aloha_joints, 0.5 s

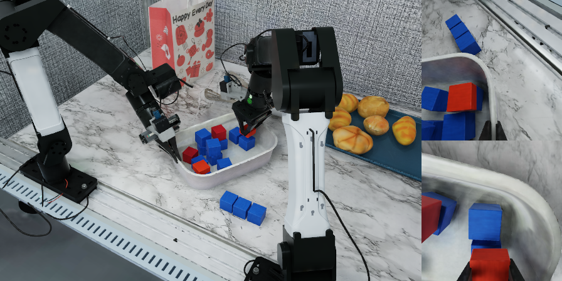R joints 35 121 94 -54 -7 -36, 350 -34 62, 6 19 -98, 95 -32 0, 29. L joints -30 89 37 -24 50 92, 158 64 64, -25 -74 -63, -83 50 -26, 6. Camera -366 -326 658, 67 38 -64, 49 -87 0
[-0.524, 1.559, 0.650, -0.422, 0.874, 1.601, 0.06, 0.612, 2.119, 1.648, -0.938, -0.121, -0.631, 0.31]

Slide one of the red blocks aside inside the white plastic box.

[-0.524, 1.559, 0.650, -0.422, 0.874, 1.601, 0.01, 0.695, 1.956, 1.300, -0.729, -0.114, -0.547, 0.16]
